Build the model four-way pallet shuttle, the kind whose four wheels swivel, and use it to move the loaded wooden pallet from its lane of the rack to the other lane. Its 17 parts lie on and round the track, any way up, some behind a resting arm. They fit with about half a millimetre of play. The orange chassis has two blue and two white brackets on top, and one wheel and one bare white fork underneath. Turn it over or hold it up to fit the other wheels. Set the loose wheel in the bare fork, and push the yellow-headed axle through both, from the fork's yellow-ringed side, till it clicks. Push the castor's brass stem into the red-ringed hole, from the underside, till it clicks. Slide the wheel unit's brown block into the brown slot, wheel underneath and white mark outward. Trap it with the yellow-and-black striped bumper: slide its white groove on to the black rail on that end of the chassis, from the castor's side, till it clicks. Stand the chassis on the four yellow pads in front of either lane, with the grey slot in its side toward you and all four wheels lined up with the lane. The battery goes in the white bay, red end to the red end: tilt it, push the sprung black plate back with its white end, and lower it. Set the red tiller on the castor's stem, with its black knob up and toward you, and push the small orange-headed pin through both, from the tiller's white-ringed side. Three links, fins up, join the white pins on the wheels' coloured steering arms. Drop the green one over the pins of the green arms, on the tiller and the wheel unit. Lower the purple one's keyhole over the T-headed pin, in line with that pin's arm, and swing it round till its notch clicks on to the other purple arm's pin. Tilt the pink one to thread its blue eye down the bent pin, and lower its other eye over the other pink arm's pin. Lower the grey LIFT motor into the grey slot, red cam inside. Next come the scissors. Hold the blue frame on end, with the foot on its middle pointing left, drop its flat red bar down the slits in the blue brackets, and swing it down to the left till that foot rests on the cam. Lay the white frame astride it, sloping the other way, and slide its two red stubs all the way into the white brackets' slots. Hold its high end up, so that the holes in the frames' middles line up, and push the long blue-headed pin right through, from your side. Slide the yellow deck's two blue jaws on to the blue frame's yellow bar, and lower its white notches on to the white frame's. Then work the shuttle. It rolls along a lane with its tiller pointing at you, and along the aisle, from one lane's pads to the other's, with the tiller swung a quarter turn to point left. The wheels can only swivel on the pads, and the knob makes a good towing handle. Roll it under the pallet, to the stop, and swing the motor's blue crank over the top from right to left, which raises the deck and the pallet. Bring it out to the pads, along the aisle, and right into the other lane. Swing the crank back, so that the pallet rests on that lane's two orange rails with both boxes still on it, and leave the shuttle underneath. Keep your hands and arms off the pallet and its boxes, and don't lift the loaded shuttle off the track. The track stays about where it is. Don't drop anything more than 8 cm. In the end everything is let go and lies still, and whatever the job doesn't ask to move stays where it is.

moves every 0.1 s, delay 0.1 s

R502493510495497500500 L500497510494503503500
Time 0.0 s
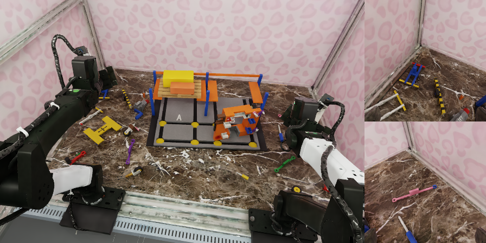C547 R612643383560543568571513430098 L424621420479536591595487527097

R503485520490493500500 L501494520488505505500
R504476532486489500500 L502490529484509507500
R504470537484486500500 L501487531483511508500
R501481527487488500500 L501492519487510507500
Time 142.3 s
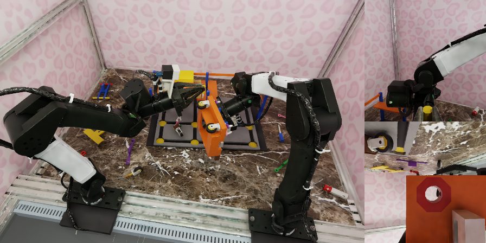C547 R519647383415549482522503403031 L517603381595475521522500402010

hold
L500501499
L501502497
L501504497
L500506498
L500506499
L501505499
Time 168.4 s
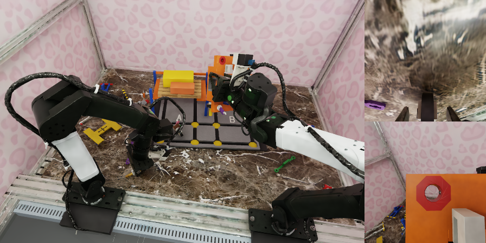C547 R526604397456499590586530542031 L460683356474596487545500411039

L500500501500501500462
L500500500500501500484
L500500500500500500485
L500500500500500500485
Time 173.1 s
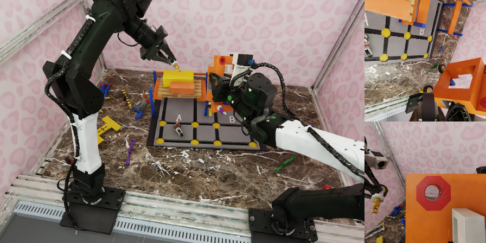C547 R526604397456499590585530542031 L495600411568573506571432520017

L543487510483496474490
L545488512483497473490
L545487511483499473490
L545486508483500473490
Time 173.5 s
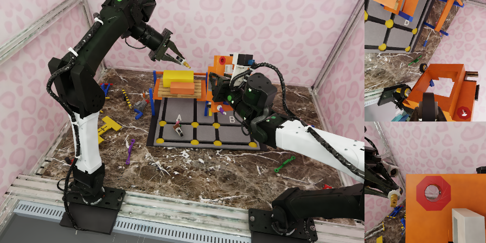C547 R526604397456499590585530542031 L503603414579561500556428541017

L542484504482502474490
L538484501482504475490
L529480500488504479490
L525480496490505481490
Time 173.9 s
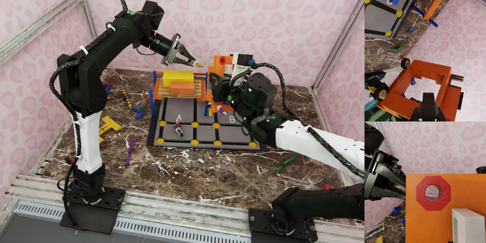C547 R526604397456499590585530542031 L513606417588546492542430558017

L522480493491506483490
L521481490491507484490
L517481490494507486490
L514479490497506488490
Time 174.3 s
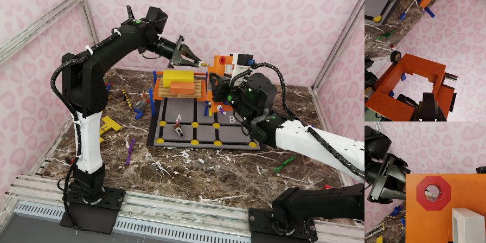C547 R526604397456499590585530542031 L517607416592536487536434566017

L512478489500506490490
L512477487501505491490
L511476486502505492490
L509477487502505493490
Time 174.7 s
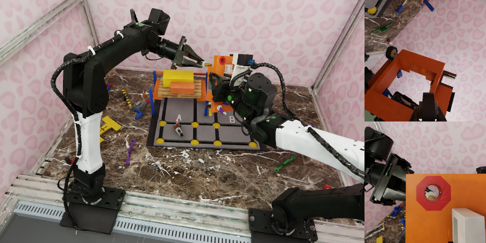C547 R526604397456499590585530542031 L520607415593533484534436569017

L506475488504505493490
L504475490504504492490
L504475491504504492490
L504475491505504492490
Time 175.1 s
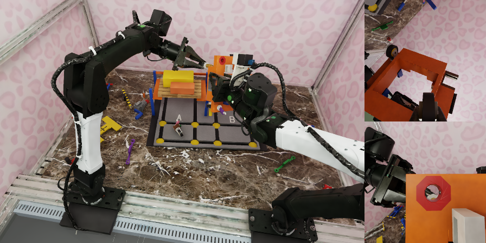C547 R526604397456499590585530542031 L521608415593533483535437569017

L504475490505504493490
L503477490504504493490
L501480492504503495490
L499484495503502496490
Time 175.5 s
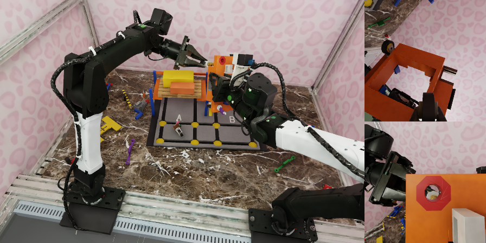C547 R526604397456499590585530542031 L522605413594529482534434567017

L499491498
L500496501
L500499502
L500499502
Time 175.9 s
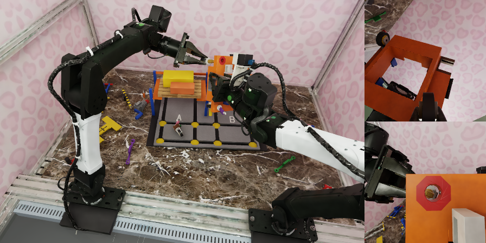C547 R526604397456499590585530542031 L522601412594527481533432566017

L500501502
L500502502
L500503502
L500503502
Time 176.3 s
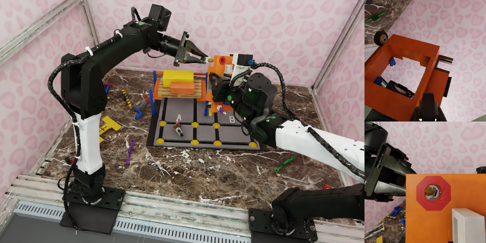C547 R526604397456499590585530542031 L522600412594527481532431565017

L500503502
L500503501
L500504501
L500504501
L500504501
L500504501
L500504501
L501503501
L501503501
L502502499
L503501498
L503500497
L504500496
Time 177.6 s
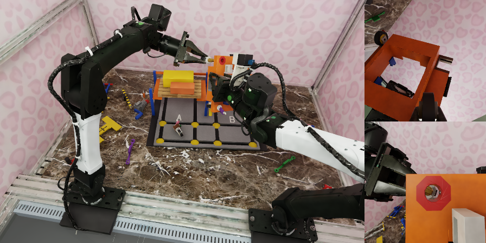C547 R526604397456499590585530542031 L522600412594527481533432565017

L504499495
L504498495
L504497495
L503496495
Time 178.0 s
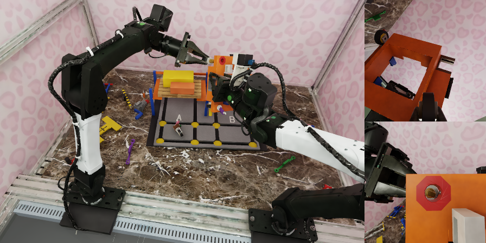C547 R526604397456499590585530542031 L523601411594527480533432566017

L502496496
L501496497
L500496497
L500496497
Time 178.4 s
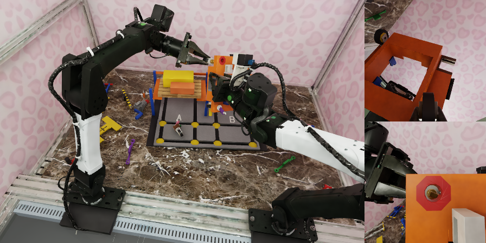C547 R526604397456499590585530542031 L524601411594528480533433566017

L500496497
L500495497
L499494498
L499496498
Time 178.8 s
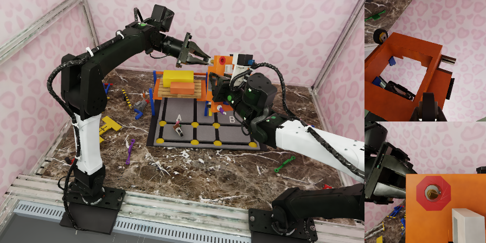C547 R526604397456499590585530542031 L524600410594527481533432566017

hold
hold
L500502501
L500502501
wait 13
L501502499
L502501498
L502501498
L502501498
L502501498
L502500498
L502499497
L502498497
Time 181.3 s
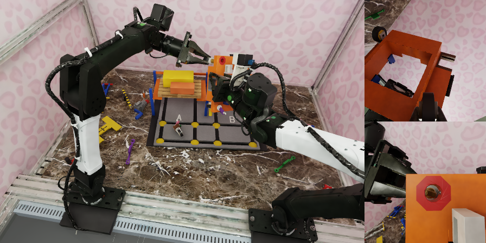C547 R526604397456499590585530542031 L524600409594527481533432565017

L502497497
L501496498
L501495498
L501495498
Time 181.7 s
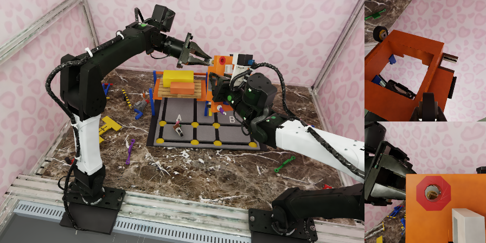C547 R526604397456499590585530542031 L525600409594528481533433566017

L501494498
L500494498
L500494498
L500494499
L500494499
L499495498
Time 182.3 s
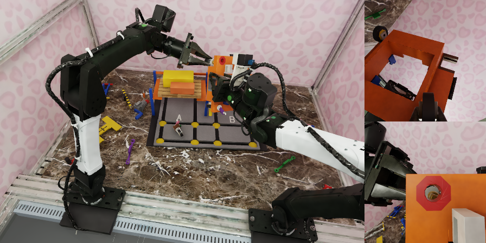C547 R526604397456499590585530542031 L525600409594528481533433566017

L499495498
L499496498
L499496499
L500497499
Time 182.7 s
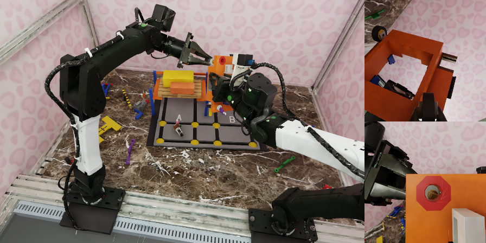C547 R526604397456499590585530542031 L525600409594528481533432566017

L500497498
L500497499
L500497499
L500497499
L500497499
L500497499
L500497499
L500497499
L500497499
L500498499
L500497499
L500498499
L500498499
L500498499
L500498499
L497499502
L495500504
L494500506
L493502507500500499490
L494504506
L494509509
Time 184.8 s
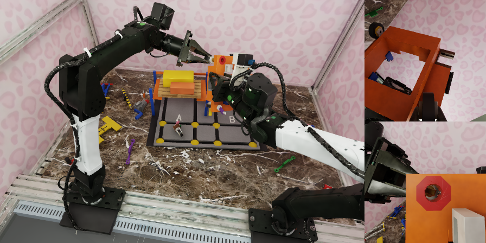C547 R526604397456498590585530543031 L524598409595526481532431565017

L493511512
L493511512
R501502501 L494511511
R501502501 L496512509
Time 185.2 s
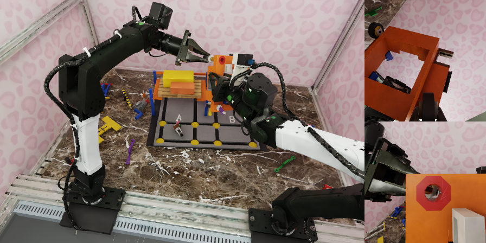C547 R526603397455498590585530543031 L523597409595525480532431565017

L498513508499499502490
L498513509499498503490
L498513508499498503490
L499513507498498503490
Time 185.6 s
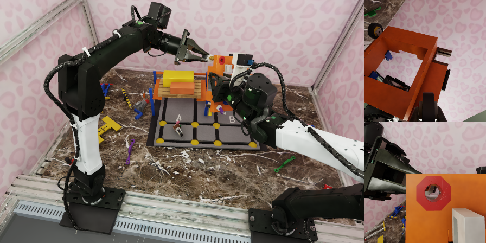C547 R526604397455499590585530543031 L522597410595525481531430564017

L501512506498499503490
L501511505498499503490
L501510504498499502490
L501504503
